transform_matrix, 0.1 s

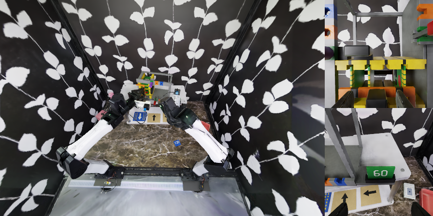R 316 -137 417, 89 -16 -42, -17 -98 0, 77. L 390 70 431, 83 -56 0, 0 0 -100, 51. Camera -125 -57 908, 64 0 -77, 2 -100 2
right matrix: 0.418 -0.174 0.892 0.316 -0.077 -0.985 -0.157 -0.137 0.905 -0.003 -0.425 0.417; gripper: 0.077
left matrix: -0.562 -0.003 0.827 0.390 -0.827 0.003 -0.562 0.070 0.000 -1.000 -0.004 0.431; gripper: 0.051

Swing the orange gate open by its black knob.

right matrix: 0.418 -0.174 0.892 0.316 -0.077 -0.985 -0.157 -0.137 0.905 -0.003 -0.425 0.418; gripper: 0.076
left matrix: -0.562 0.006 0.827 0.391 -0.827 -0.006 -0.562 0.068 0.002 -1.000 0.008 0.432; gripper: 0.046
